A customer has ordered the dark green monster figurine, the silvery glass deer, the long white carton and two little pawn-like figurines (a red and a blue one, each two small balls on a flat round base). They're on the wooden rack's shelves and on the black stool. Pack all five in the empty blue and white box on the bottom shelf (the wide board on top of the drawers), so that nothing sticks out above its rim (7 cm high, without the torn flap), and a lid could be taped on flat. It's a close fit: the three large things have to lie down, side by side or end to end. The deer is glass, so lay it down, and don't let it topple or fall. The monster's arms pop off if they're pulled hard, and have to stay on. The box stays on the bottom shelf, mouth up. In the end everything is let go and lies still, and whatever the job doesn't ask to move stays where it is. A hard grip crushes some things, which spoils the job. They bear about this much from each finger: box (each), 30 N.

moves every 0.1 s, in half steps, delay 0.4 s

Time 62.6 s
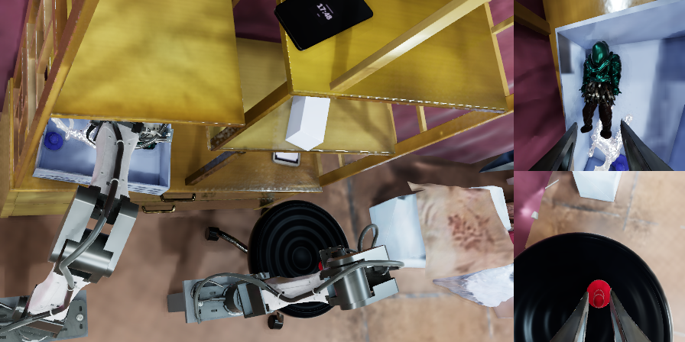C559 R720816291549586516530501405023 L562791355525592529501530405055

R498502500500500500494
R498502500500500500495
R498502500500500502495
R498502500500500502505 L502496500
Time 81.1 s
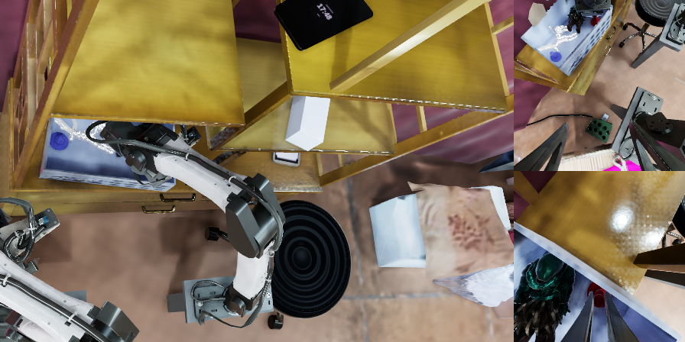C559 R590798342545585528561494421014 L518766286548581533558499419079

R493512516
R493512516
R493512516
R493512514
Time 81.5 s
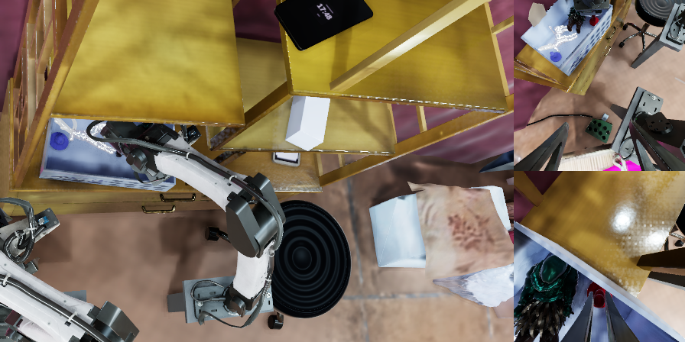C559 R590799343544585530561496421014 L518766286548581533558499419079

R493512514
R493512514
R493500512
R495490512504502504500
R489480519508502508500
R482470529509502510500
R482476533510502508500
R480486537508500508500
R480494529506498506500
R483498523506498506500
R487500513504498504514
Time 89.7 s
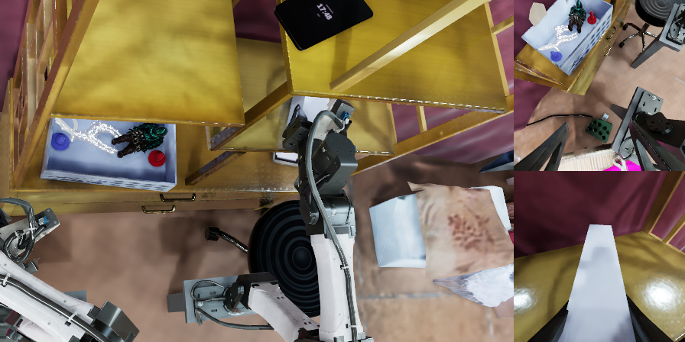C559 R642720355521536591597500478052 L518766286548581533558499419079

R498472496502498500500
R496446492506498500500
R482454467506488500500
R469470444506478500500
R450476417506464500500
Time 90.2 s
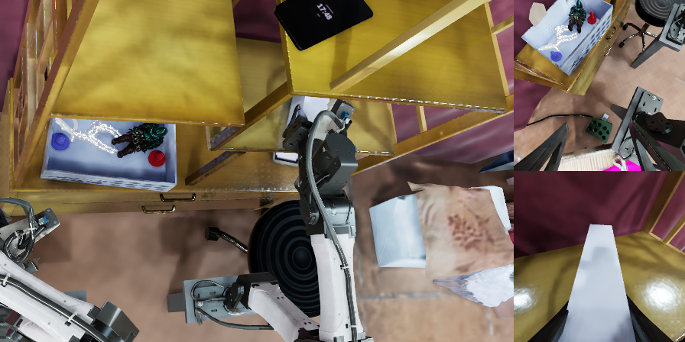C559 R642720355521537591598500478051 L518766286548581533558499419079

R437480405506454502500
R425490406504448500500
R416498412502444500500
R422502422500446500500
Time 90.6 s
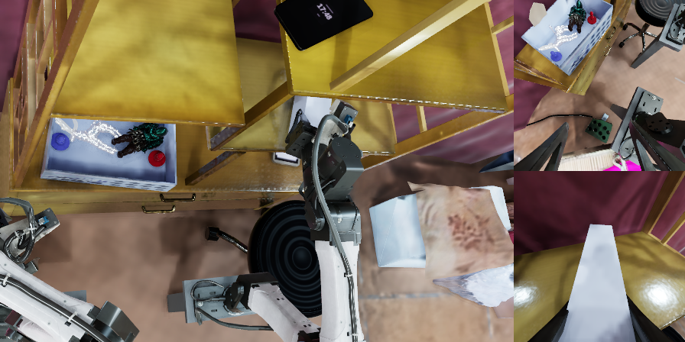C559 R641717350517538591598499482051 L518766286548581533558499419079

R427502430500452500500
R448500455502466500500
R465500476502478500500
R481504489500488500500
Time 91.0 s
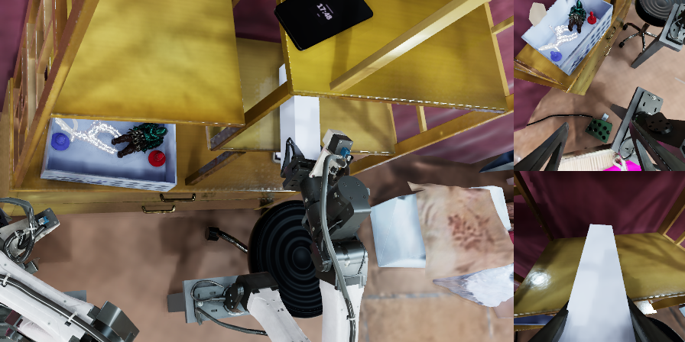C559 R631715333493537593600500508051 L518766286548581533558499419079

R486504491500492500500
R488504493500492500500
R488504493500494500500
R490502493
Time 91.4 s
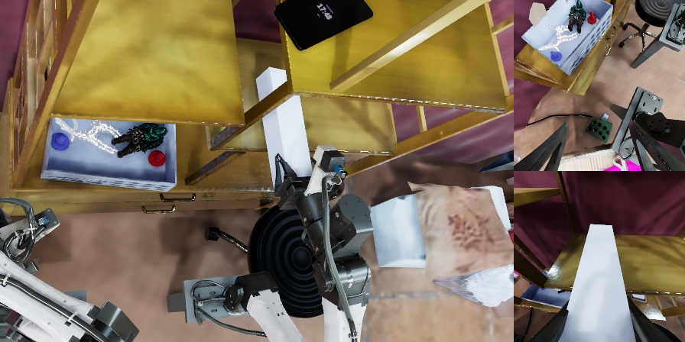C559 R626714328482535592598500519051 L518766286548581533558499419079

R494500496
R502498498
hold
hold
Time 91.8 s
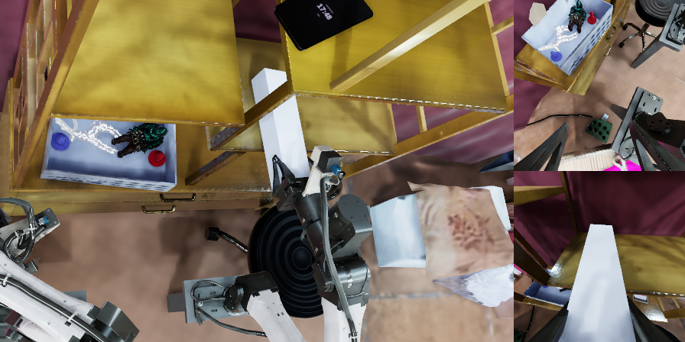C559 R624715327479536591597500523051 L518766286548581533558499419079

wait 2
R510486466504502502500
R517474433506500502500
R523470407508500502500
R525462395514500505500
R525462393514500505500
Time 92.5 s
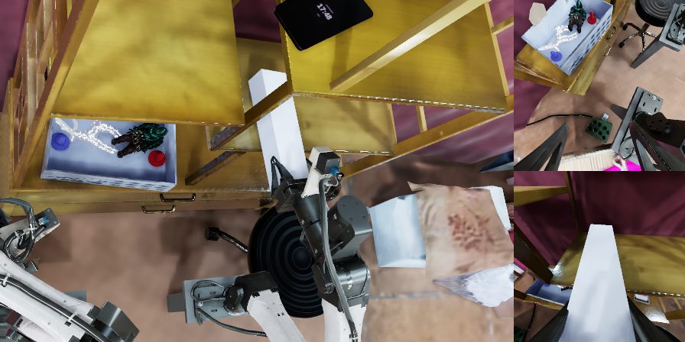C559 R624716326479537590597500523051 L518766286548581533558499419079

R525472393510500505500
R516474391510488505500
R506476386510478505500
R491496411506464502500 L524492509502510500500
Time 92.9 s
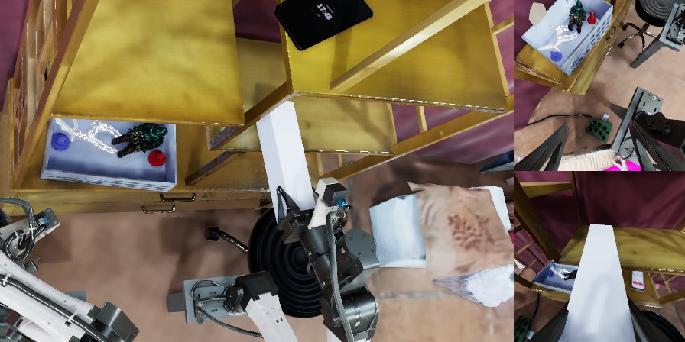C559 R629716308479537591597500523051 L518766286548581533558499419079

R477514441500456502500 L547484516502520502500
R468530460496450498500 L581470522502532502500
R466542468494448498500 L603458525502538498500
R466554468490448495500 L617442522502538494500
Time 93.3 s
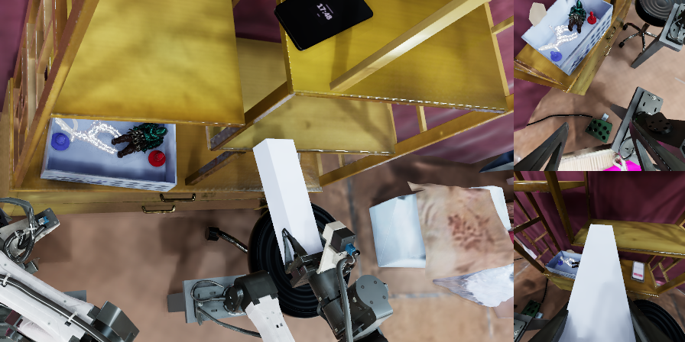C559 R630716290469536588594500533051 L519766286549581533557499418079

R468562468488448493500 L625432518505538490500
R470566468489450489500 L630426505503536484500
R472568467489452487500 L632424497501534480500
R476566467487452485500 L633424489499532478500
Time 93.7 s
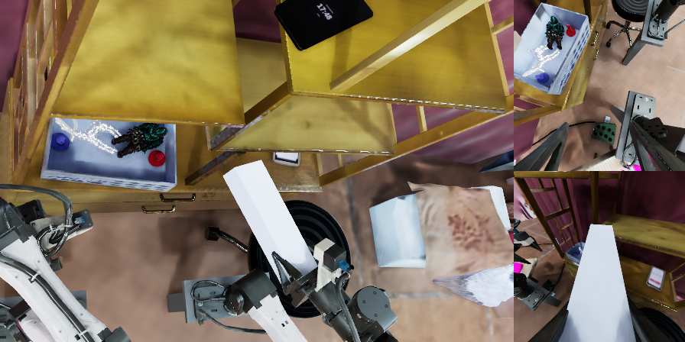C559 R624723284444540573580500561051 L535762289554582518532500405079

R476566465487450483500 L633422483495532476500
R478558465489452483500 L632420473493530476500
R482550465491456482500 L630420469489530475500
R486536469493462486500 L618432464487524479500
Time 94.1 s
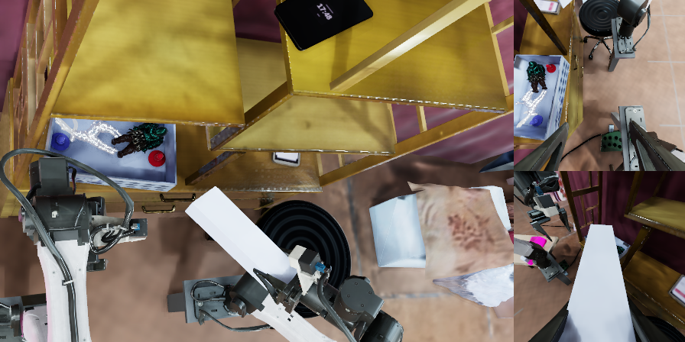C559 R620735279430550551559500581051 L557752287561579502503501400079

R489526471495466490500 L606442463487520481500
R493516482496478494500 L586480470487508487500
R494508492498490496500 L571510480488500493500
R496504498 L541520486486494499500
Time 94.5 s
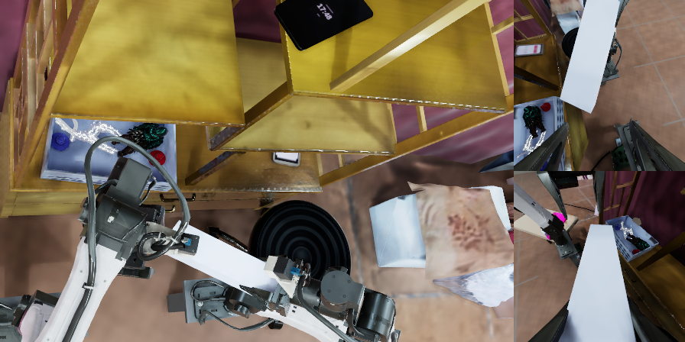C559 R617744273425560528535500594051 L578741281568572487479502402079

R498502498 L514520491486492503500
R498502498 L504508500494492504500
R496502498 L502504500
R496502498
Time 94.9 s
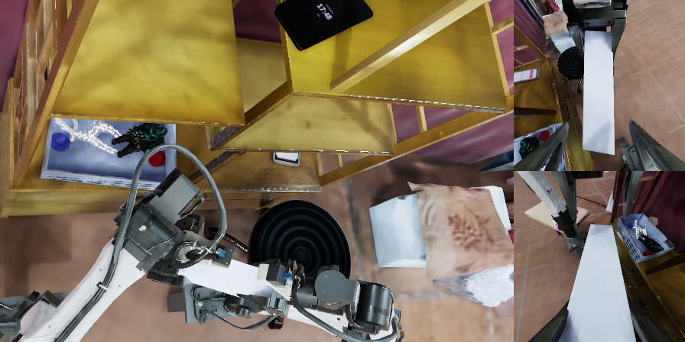C559 R616745271424561521526500596051 L590740277571567481473501404079

hold
hold
hold
hold
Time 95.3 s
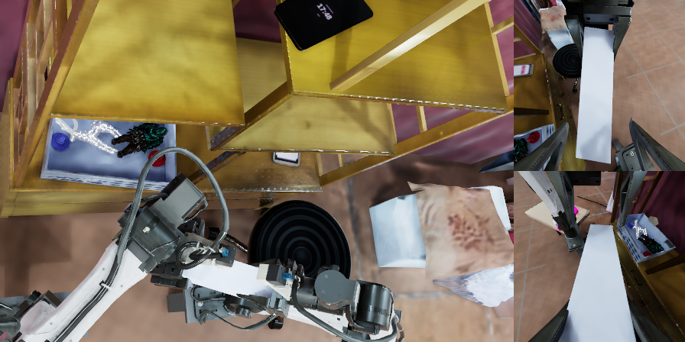C559 R616745271424562520526500597051 L591741277571568481476498403079

hold
hold
hold
L520516499500504502500
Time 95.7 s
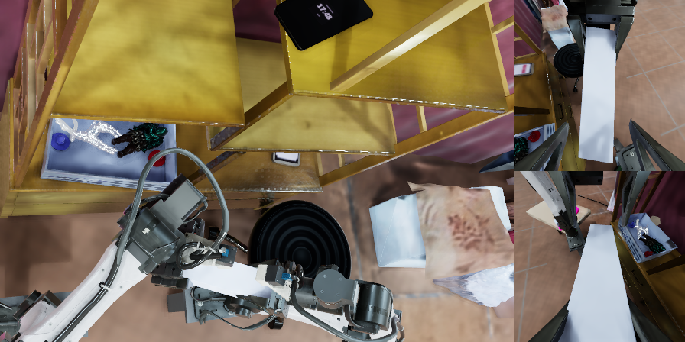C559 R616746271424562519525501597051 L591741277571568481476498403079

L540532496502506506500
L544540492500504508500
L538544494495500510500
L530540496496496508495
L528538495496496506495
L516530499496496506495
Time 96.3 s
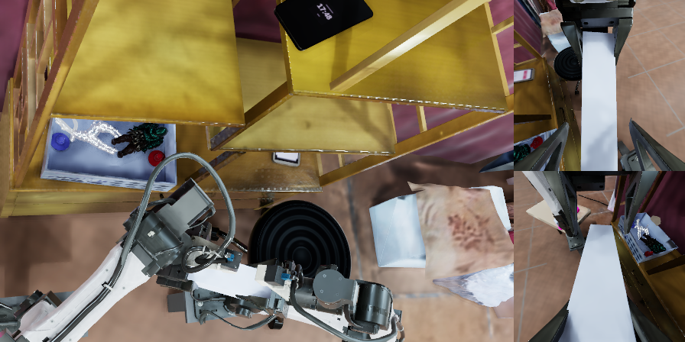C559 R616746271424562519525501597051 L596743276571568480471502404079

L506520500496496508500
L502512504496496506492
L504510504496498504492
L502508504498498504492
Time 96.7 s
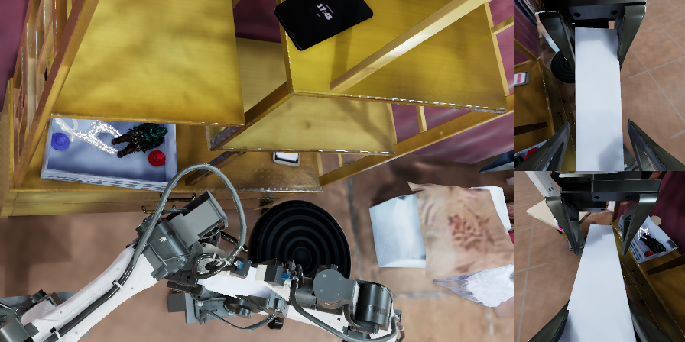C559 R616746271424562519525501597051 L601748274570568480471502404074

L502508504498498504492
L502508504498498504492
L502504502498500502492
L502502502500500500492
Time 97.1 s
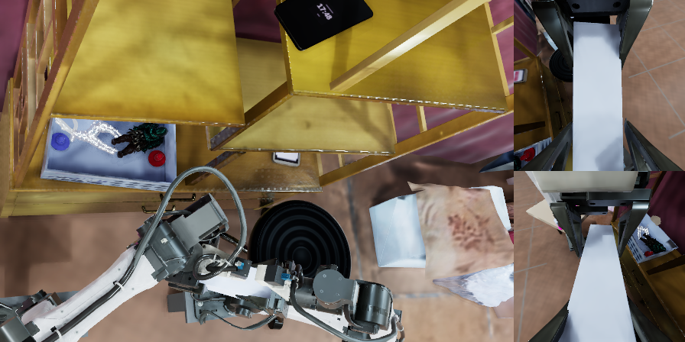C559 R616746271424562519525501597051 L601749274570569481472501404063

L502500502500500500492
L500500502500500500492
L500500502500500500492
L500500500500500500495
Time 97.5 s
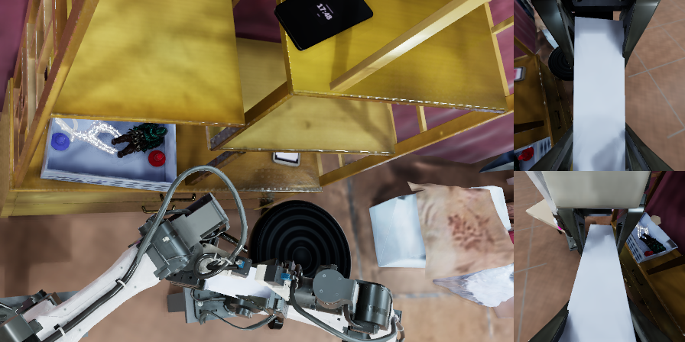C559 R616746271424562519525500597051 L601749275569570480473500404052

L502500500500500500495
L500500500500500500506
hold
hold
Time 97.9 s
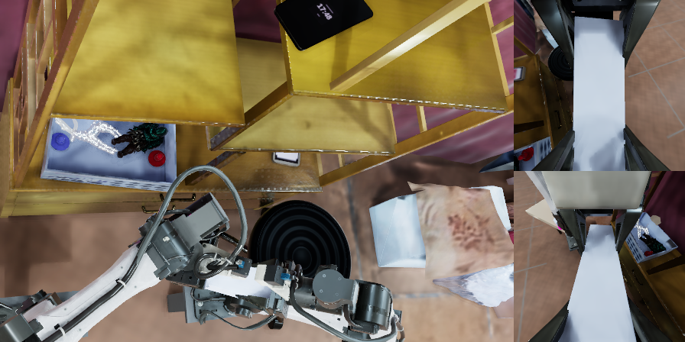C559 R616746271424563519525500597051 L601749275569570480473500404051

hold
hold
hold
R500498500500500500530
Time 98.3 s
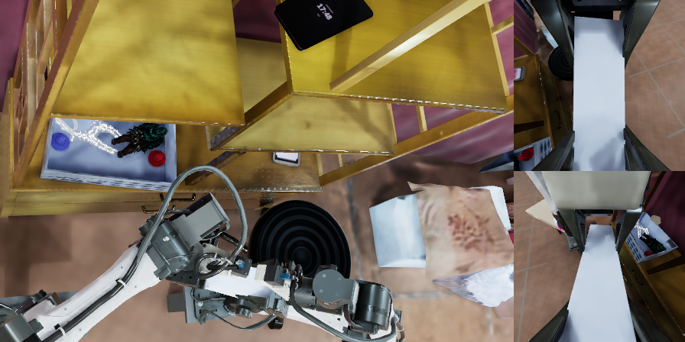C559 R616746271424563519525500597051 L601749275569570480473500404051

R500500500500500500530
R500498500500500500516
L500496500
L500496500
L500496500
L500496498
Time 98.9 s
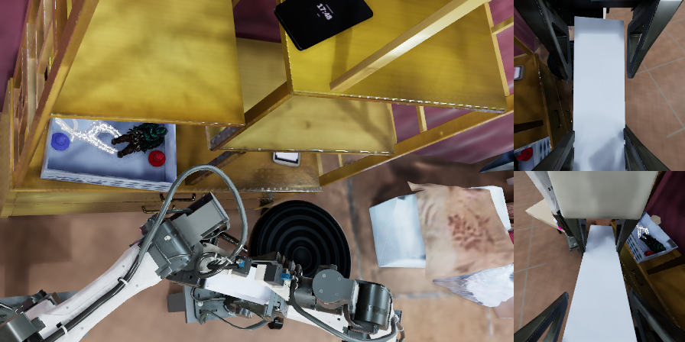C559 R616746271424563519525500597079 L601750275568570480473499404051

L500496498
L470506506
L439516513
L413530518
L407534519504506494500
L413528548508502498500
L420518574512500503500
L421518604513492513500
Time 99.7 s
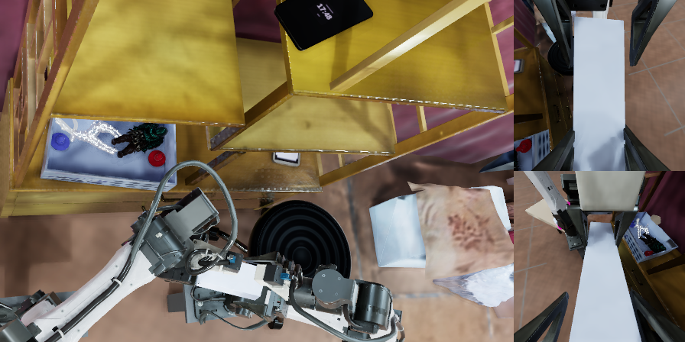C559 R616746271425563519525500597079 L593753278567572482477497403051

L418516622515486521500
L413518634519482527500
L407524635516480533500
L417526630513484529500
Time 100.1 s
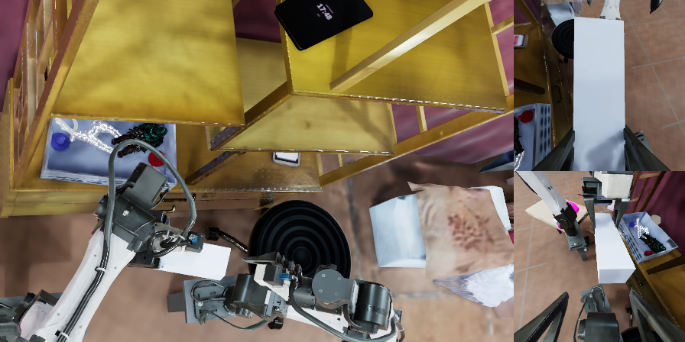C559 R616746271425563519525500597079 L577759288564575486485494401051

L430528623509488524500
L448532616505494516500
L458534610501498510500
L469536601
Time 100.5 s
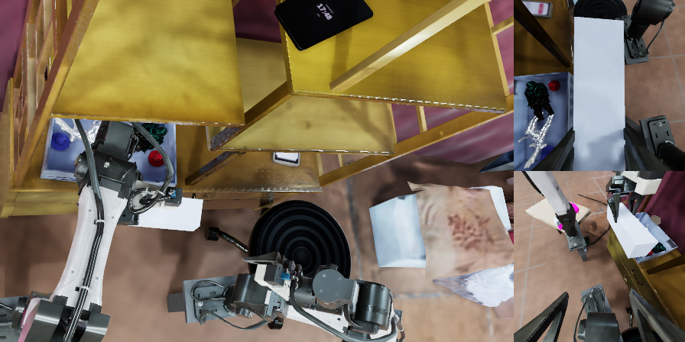C559 R616746271424563519525500597079 L564764310554584498500498400051

L473534593500502502500
L483518561
L488504535
L493494518506502500500
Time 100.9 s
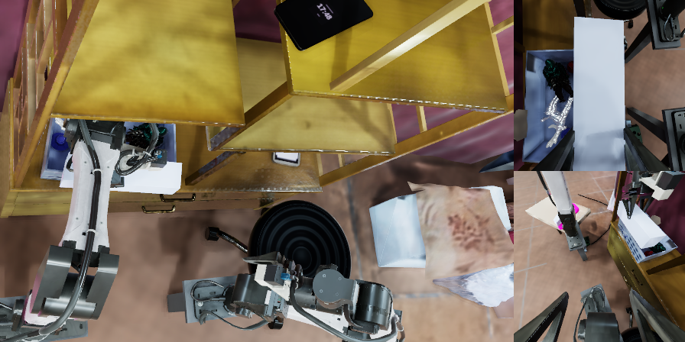C559 R616746271424563519525500597079 L557770327549587499504497400051

L495492514
L493494512
L493494512
L493494512
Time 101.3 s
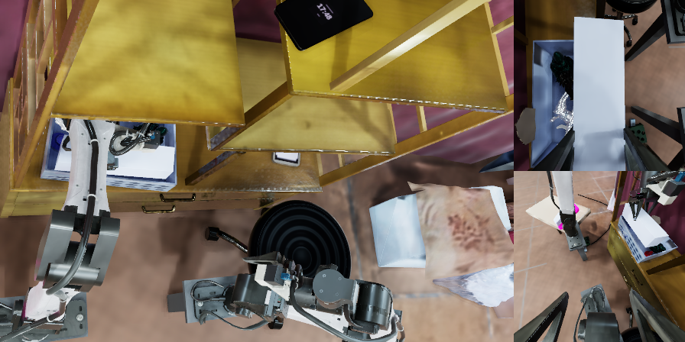C559 R616746271424563519525500597079 L556773333548588498503496400051

L496498508
hold
L500504500
hold
